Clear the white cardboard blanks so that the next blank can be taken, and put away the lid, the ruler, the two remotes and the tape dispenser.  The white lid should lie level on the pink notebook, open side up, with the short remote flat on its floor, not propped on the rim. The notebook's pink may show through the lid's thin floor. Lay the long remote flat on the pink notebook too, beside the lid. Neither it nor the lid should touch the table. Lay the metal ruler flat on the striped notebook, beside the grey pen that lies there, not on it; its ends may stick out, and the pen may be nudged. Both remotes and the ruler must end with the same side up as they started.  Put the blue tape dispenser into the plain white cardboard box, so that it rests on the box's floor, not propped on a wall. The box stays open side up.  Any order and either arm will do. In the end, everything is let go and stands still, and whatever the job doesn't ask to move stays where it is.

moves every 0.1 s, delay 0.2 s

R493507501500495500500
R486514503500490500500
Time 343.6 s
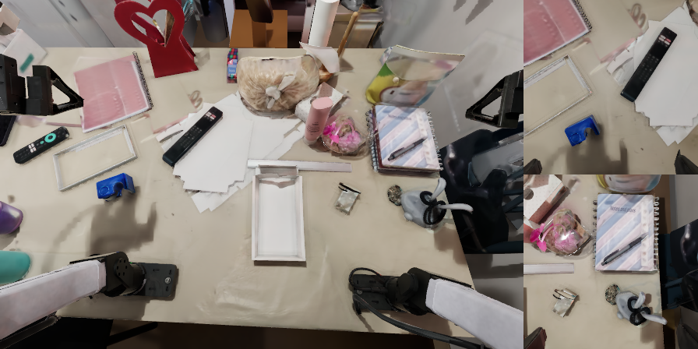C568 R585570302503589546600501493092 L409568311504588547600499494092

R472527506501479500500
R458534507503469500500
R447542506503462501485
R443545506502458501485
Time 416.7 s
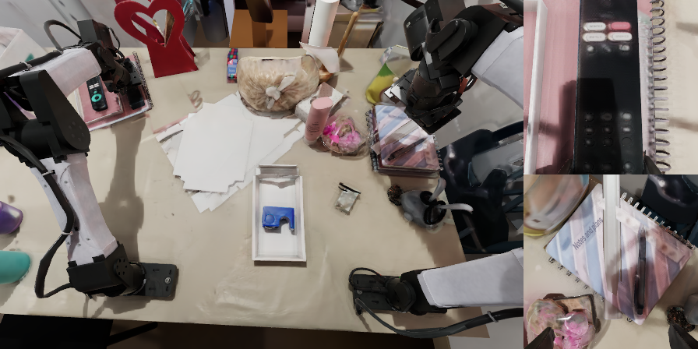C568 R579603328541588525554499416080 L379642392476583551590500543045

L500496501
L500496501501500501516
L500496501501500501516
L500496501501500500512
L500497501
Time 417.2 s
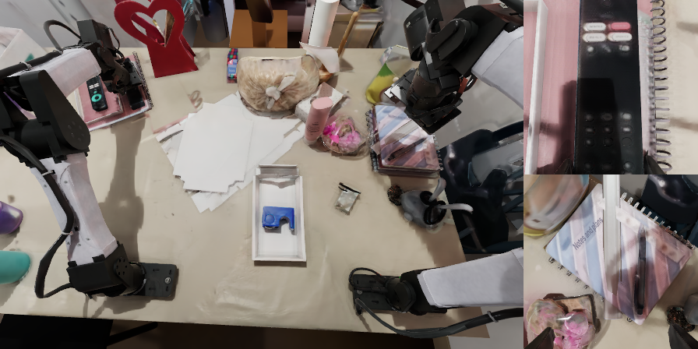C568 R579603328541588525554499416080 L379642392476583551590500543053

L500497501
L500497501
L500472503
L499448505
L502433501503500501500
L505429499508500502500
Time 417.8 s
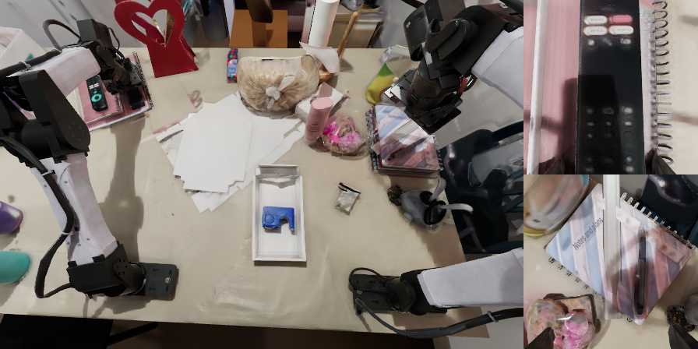C568 R579603328541588525554499416080 L379640391476585547590502543059

L514440477505499501515
L522448461502499501515
L525464456500499500513
L527477459501499500506
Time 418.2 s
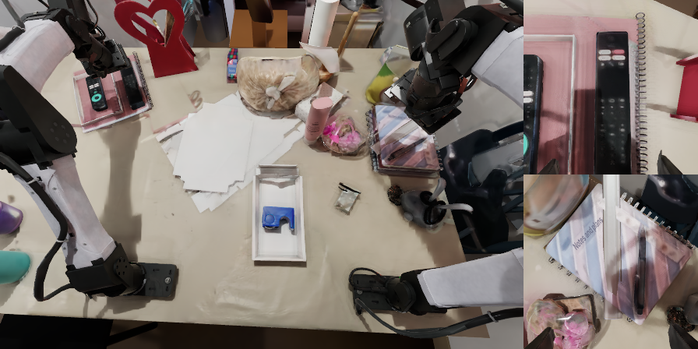C568 R579603328541588525554499416080 L380620386475582551590501543070

L521488468
L515494474
L509498487
L505500494
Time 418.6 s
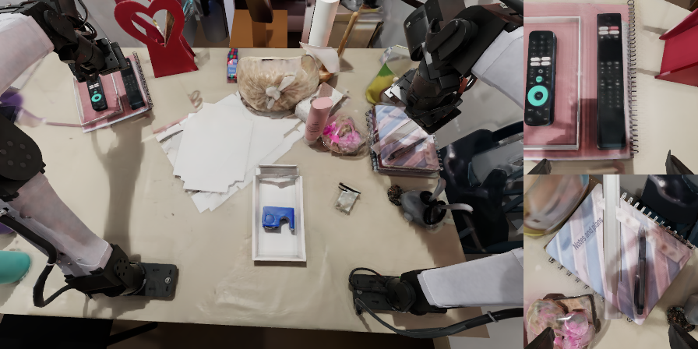C568 R579603328541588525554499416080 L387610373476582552591500541079

L503502499
L503503500
L503502500
L503502500
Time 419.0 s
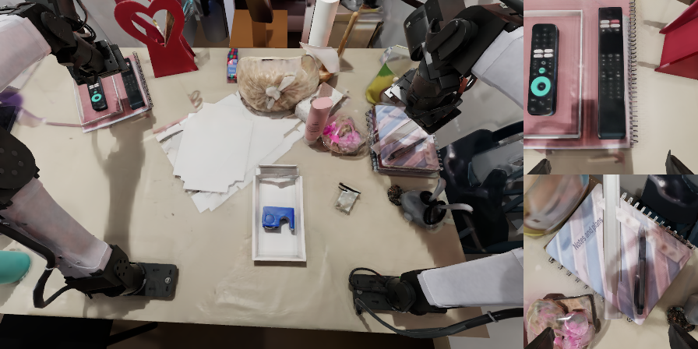C568 R579603328541588525554499416080 L388609371476582552591501542079

L503502500
hold
hold
hold
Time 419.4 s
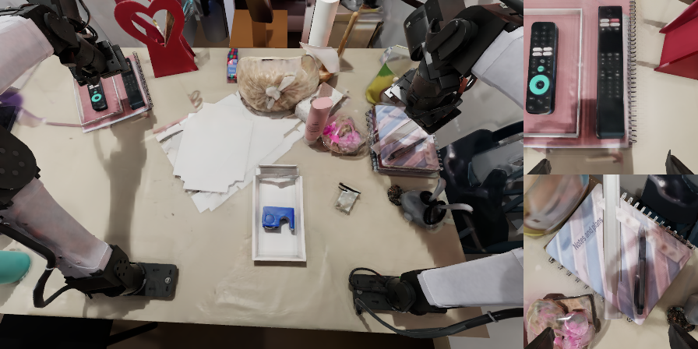C568 R579603328541588525554499416080 L389609371475582551590501543079

hold
hold
hold
hold
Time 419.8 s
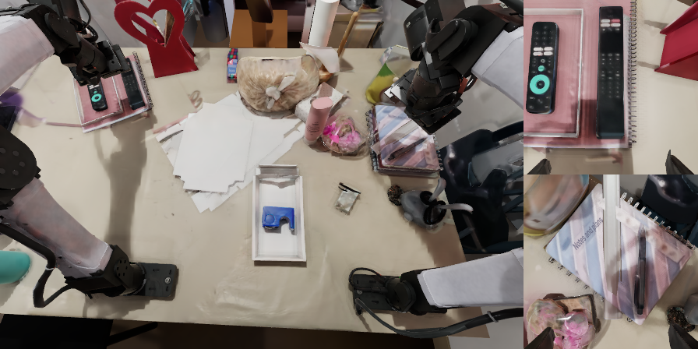C568 R579603328541588525554499416080 L389609371475582551590500544079

hold
hold
hold
hold
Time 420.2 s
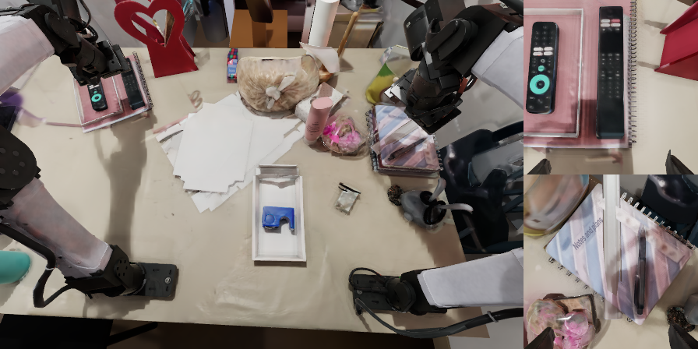C568 R579603328541588525554499416080 L389609371475582551590500544079

hold
hold
hold
hold
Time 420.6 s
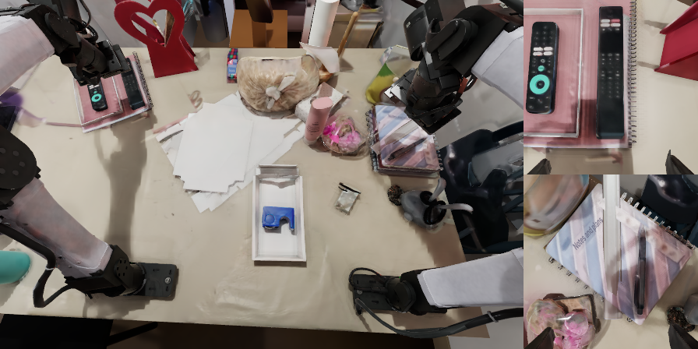C568 R579603328541588525554499416080 L389609371475582551590500544079

done
